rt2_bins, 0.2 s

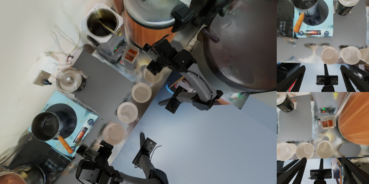R 278 -278 303, 47 -2 -88, -7 -100 -1, 91. L 270 275 303, 45 -1 -89, 0 -100 1, 92. Camera 205 -9 1055, 7 -11 -99, -85 -53 0

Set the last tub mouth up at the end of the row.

0 128 128 128 129 128 128 0 128 128 128 128 128 128 0
